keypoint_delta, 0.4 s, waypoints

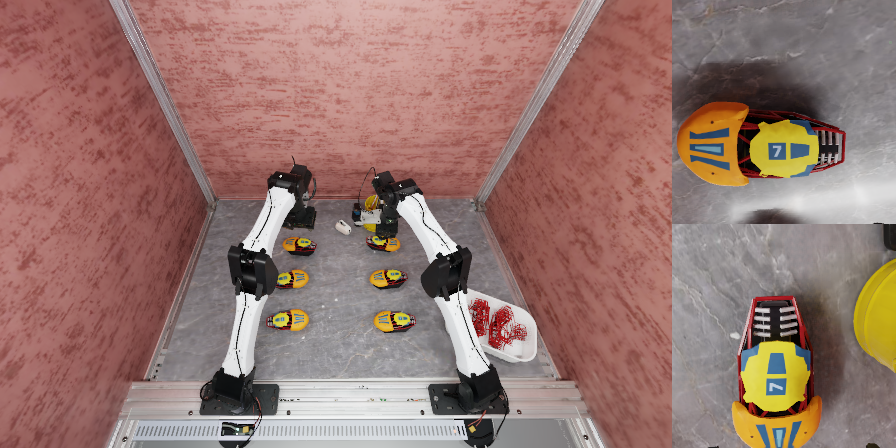R 169 769 602, -4 98 22, 13 -21 97, 58. L -110 746 593, 5 98 18, 99 -3 -12, 63. Camera 888, 1 77 63, 100 -1 0

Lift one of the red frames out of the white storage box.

R503492496498500497500497505 L500500500504500500495500501
